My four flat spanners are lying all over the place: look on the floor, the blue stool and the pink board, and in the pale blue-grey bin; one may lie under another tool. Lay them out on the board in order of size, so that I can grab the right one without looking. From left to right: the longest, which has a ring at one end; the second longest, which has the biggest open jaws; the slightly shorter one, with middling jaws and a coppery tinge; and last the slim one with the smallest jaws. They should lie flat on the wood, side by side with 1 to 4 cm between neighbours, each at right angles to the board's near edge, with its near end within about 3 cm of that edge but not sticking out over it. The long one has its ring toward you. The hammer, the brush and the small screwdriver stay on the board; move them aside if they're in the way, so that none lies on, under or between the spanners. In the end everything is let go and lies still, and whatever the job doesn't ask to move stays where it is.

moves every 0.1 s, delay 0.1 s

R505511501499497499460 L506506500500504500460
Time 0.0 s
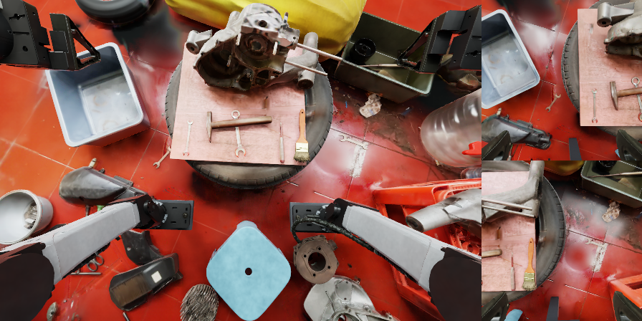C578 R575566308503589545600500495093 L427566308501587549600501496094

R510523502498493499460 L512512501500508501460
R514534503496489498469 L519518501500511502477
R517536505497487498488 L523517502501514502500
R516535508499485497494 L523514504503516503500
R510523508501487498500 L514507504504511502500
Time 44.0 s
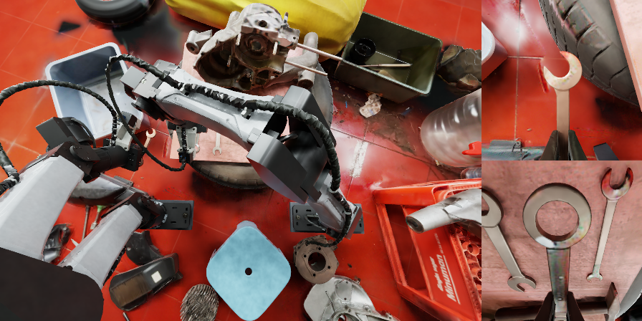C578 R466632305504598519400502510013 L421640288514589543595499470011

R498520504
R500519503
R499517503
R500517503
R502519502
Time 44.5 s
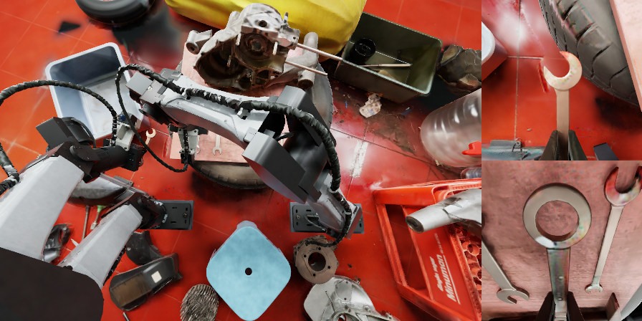C578 R466636306502598521400500509013 L421640288514589543595499470011

R503520501
R503518501500501499520
R502514501500501499520
R502512501500501499516
R503511501
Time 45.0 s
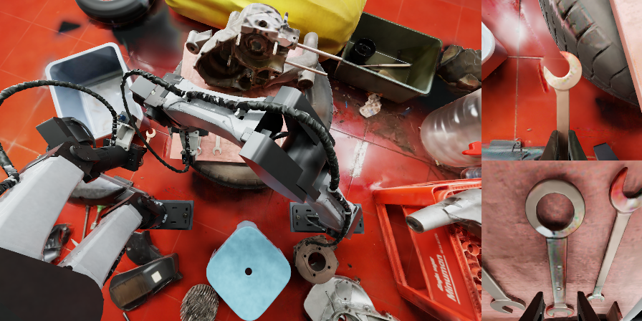C578 R465639306501598521400499508031 L421640288514589543595499470011

R503504500
R503497500
R505486500499502499500 L505496500
R505475500499504500500 L511491501500498500490
R517474498500512502528 L521485503500496500490
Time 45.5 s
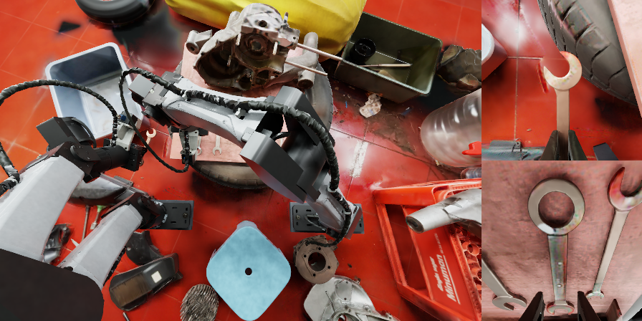C578 R465637306502598521400500508031 L422639289515589543595499469011

R529474496501520504528 L527481503499493499490
R541474494502524505515 L528483502498491499490
R544473497503526507500 L525485502497489499490
R535477503504523508500 L516487503498488499490
R535480504505523508500 L514488505499488500490
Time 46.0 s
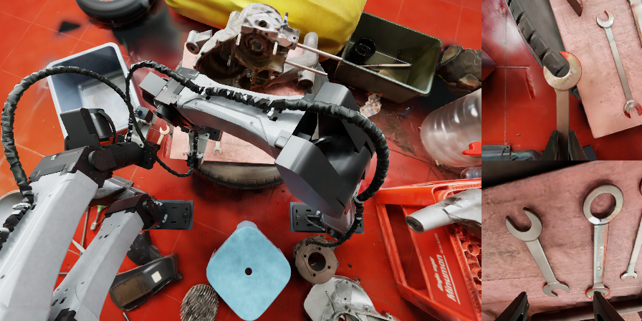C578 R478631302505598519404499527059 L435634289515589543594499467011

R536483502505522508500 L515488506499488501490
R537485500504521507500 L516488507500490501490
R538482501505522507500 L517488509501489501490
R539482502505522508500 L516489510502488501490
R541484500505522507500 L518489511502489501490
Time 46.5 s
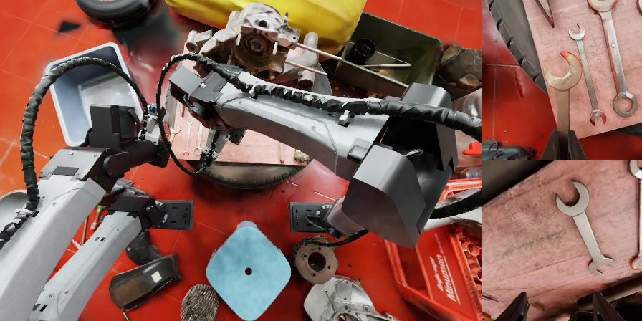C578 R492627300504598520413494549059 L445632289513590541596499472011

R542484500505522507500 L517489512502489501490
R542484500505521507500 L518489513502488501490
R542485499505521506500 L518490513503489501490
R544486498505521506500 L519490514504489501490
R544487497504521506500 L520489515504489501490
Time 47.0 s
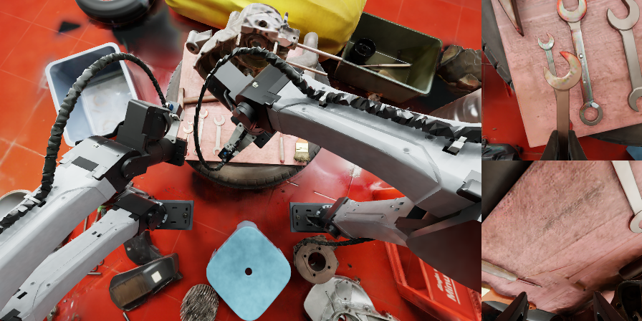C578 R509622298504597522428487568059 L455631289511592538597499475011

R545488497504521505500 L522488517505489500490
R545488496503521505500 L523488518506489500490
R545489494503520505500 L522489517506490500490
R547490493502520505500 L523489517506490500490
R546490492502520505500 L524489517505490500490
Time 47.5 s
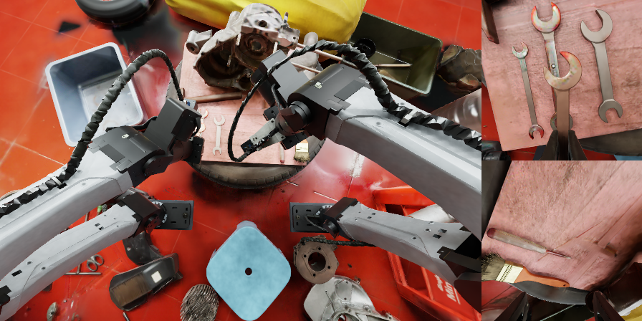C578 R527617297504597526448480583059 L465630290508592537598500480011

R545491491502520505500 L525489517505490499490
R544492490501519505500 L525490516505491499490
R529495491500513504500 L515492514506492500490
R528496491500512504500 L516492514505492500490
R531496491501513504500 L518492514505492500490
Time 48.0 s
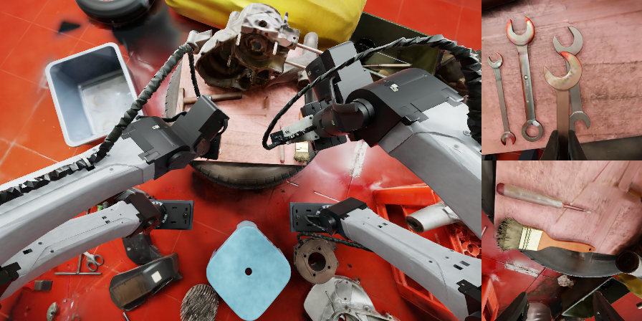C578 R544613296507596527470476592059 L475629292506592538599500485011

R540494490501516505500 L524492514505493501490
R543491490502517505500 L525493513504493501490
R541492489502515506500 L524493512504492501490
R537494489501513505500 L521493512504492501490
R525497491500508504500 L513494510504493502490
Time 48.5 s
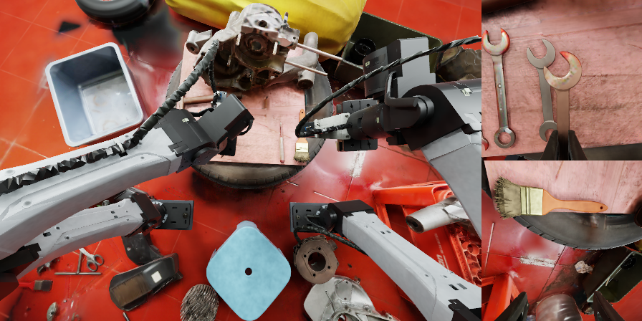C578 R562609293509596528495473596059 L485627294506592538599499488011

R518498493500506504500 L510495509503493502490
R516497495501505504500 L508496509503494503490
R517495496502506504500 L508496509503494503490
R514494498503505503500 L507497509503495503490
R510493500504503503500 L505497508503495503490
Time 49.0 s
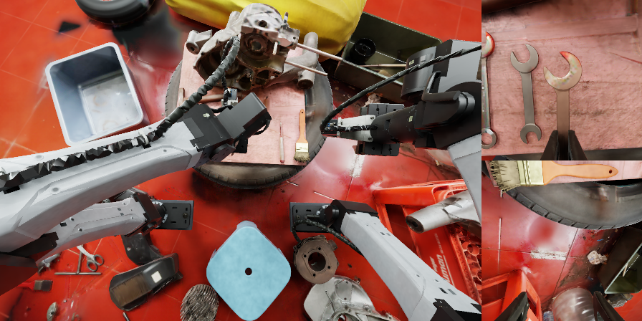C578 R571609291510597524507475597059 L491627295504592538600499492011

R509492501504503503500 L503497508504495503490
R508492502504503502500 L503497508504496502490
R507491502505503502500 L502497508504496502490
R507492502504502502500 L503497508503496503490
R508492502504503502500 L504497508503497503490
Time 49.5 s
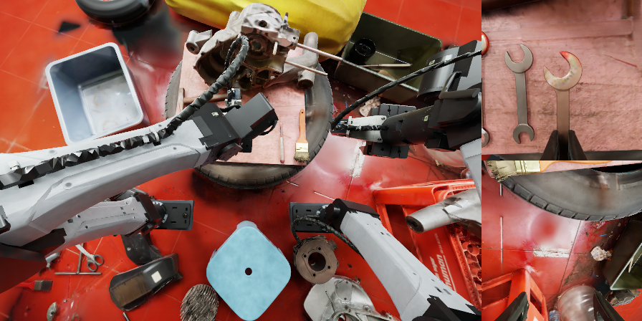C578 R575609290509597524513475596059 L494627295503592538600499495011

R505492503504502501500 L502497508504497503490
R502494503504501501500 L499497507504497503490
R500495503503500501500 L497497507504497503490
R500495503503500501500 L497497507504498503490
R500495503503500501500 L497497508504498503490
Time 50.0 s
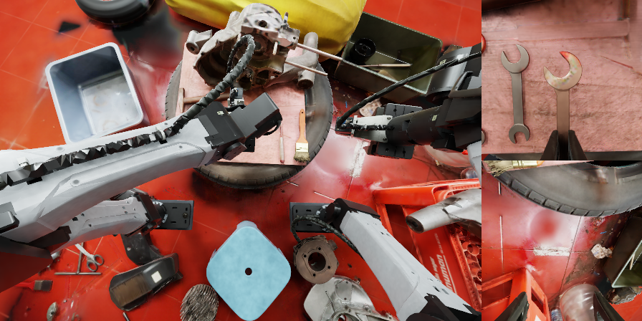C578 R577608290509596525514474596059 L495627295503592538600499496011

R500495503504500501500 L498497508504498503490
R500495503503500501500 L498498507503498502490
R500496502 L499499504
R500497502 L498500502
hold
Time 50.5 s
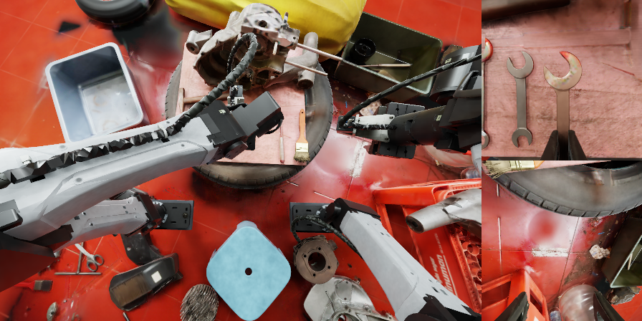C578 R576607290508596527515473595059 L494626297500591541600501497011

hold
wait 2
L500511500
L500521500
L500527500
L499529499
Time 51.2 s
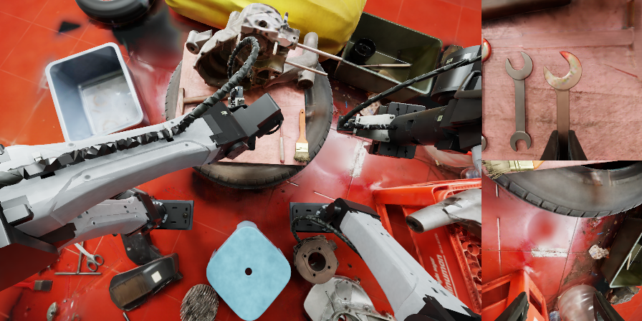C578 R576607290508596527515472595059 L494629297499591541600502497011

L501524501
L503520502
L503517502
L502516500
L501514500
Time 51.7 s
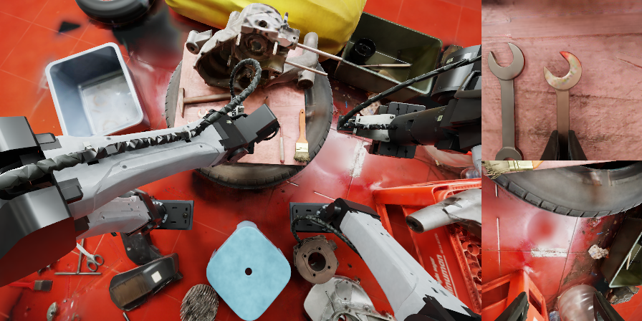C578 R576607290508596527515472595059 L494637297499591541600502497011

L500513499
L500513499
L499513499
L499511499500501499521
L498508499500501499521
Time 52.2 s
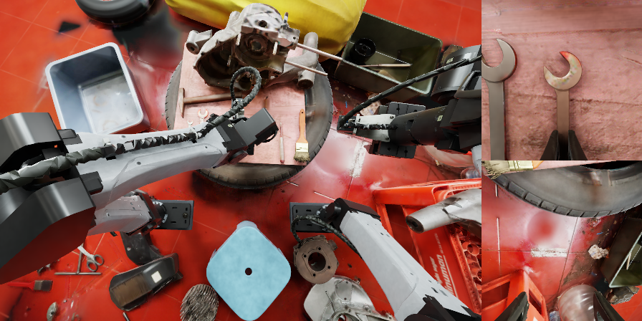C578 R576607290508596527515472595059 L494641297500591541600502497012

L499505499500501499517
L498505498
L498499497
L497493496
L497482497
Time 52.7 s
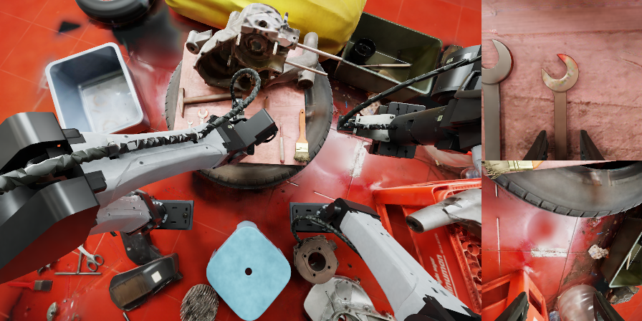C578 R576607290508596527515472595059 L495641298501591542600501497030

L497470497498501500500
L485469499494502499500
L470475499489502499500
L463488495486502501500
L459496490484504502500
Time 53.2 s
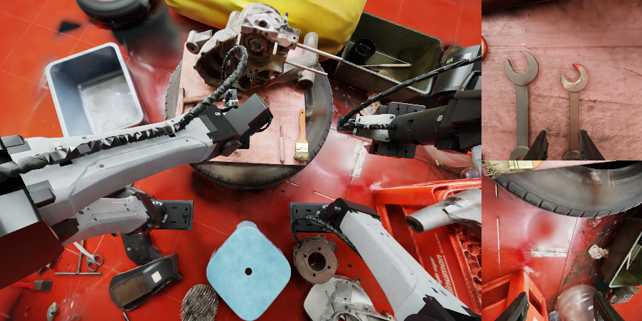C578 R576607290508596527515472595059 L489633300500592539600500500030

L460499487483507501500
L461499486484507500500
L459499487484507499500
L463500486484507499500
L466500486485507499500
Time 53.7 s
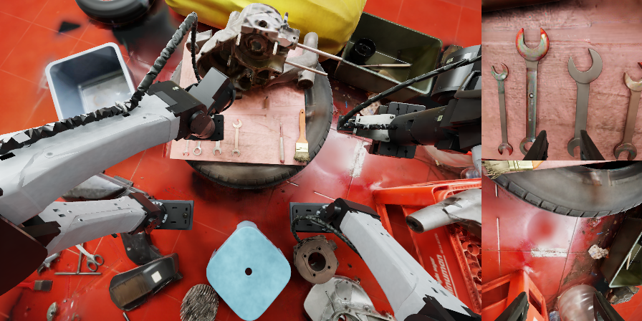C578 R576607290508596527515472595059 L472631300497597523600503501030

L477500486488507498500
L482498486489508497500
L486497488490507497500
L486497490491506497500
L489496491492505497500
